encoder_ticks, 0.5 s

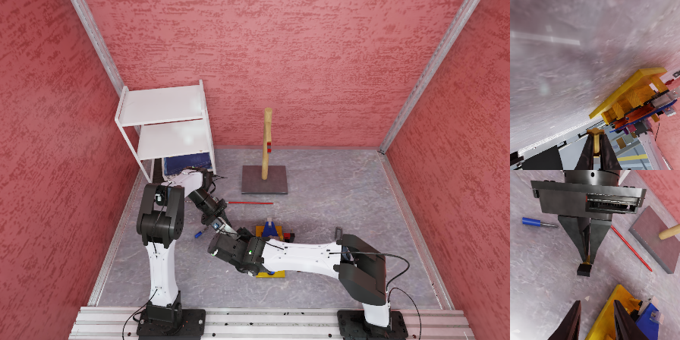R joints 73 114 83 -29 38 13, 240 114 111, 70 19 -69, 59 -69 42, 33. L joints -8 122 85 -75 41 -20, 299 154 62, -37 -61 -70, 45 -78 44, 7. Camera -116 57 901, 63 0 -77, 1 -100 1
2876,3347,2994,1715,2477,2193,33,1960,3437,3012,1198,2513,1820,7

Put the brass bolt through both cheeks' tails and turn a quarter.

2881,3353,3001,1720,2506,2196,34,1949,3467,3046,1165,2573,1794,0
